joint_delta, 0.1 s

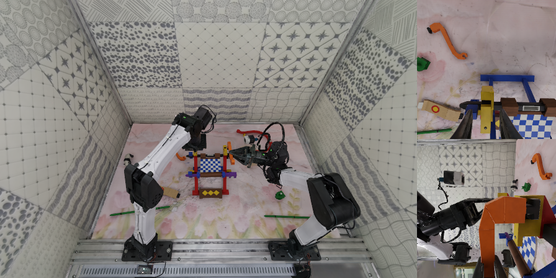R joints 16 93 43 52 -62 91, 339 -55 229, 22 97 1, 0 1 -100, 12. L joints -32 113 119 -80 -12 -32, 380 116 218, 33 2 -94, 3 -100 -1, 32. Camera -118 57 881, 64 -1 -77, 0 -100 0

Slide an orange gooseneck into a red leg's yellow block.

R500500500500500500488 L506501473535503509501
